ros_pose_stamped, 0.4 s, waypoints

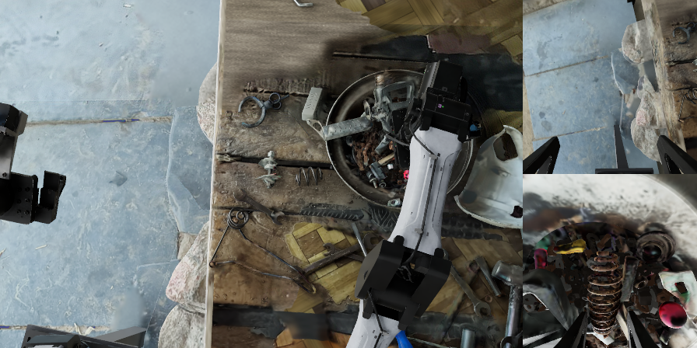R 501 -289 65, 10 -1 -100, -95 -31 -9, 38. L 279 277 307, 46 1 -89, -1 -100 -2, 94. Camera 186 -79 1068, 20 4 -98, 19 -98 0
right_pose: {position: {x: 0.5012, y: -0.2891, z: 0.0652}, orientation: {x: -0.808, y: 0.587, z: -0.043, w: 0.025}}
right_gripper: {position: 0.0379}
left_pose: {position: {x: 0.2788, y: 0.2769, z: 0.3074}, orientation: {x: -0.972, y: 0.008, z: -0.236, w: 0.006}}
left_gripper: {position: 0.0945}

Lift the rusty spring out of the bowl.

right_pose: {position: {x: 0.5030, y: -0.2893, z: 0.0512}, orientation: {x: -0.807, y: 0.588, z: -0.044, w: 0.025}}
right_gripper: {position: 0.0377}
left_pose: {position: {x: 0.2788, y: 0.2769, z: 0.3075}, orientation: {x: -0.972, y: 0.008, z: -0.236, w: 0.006}}
left_gripper: {position: 0.0946}
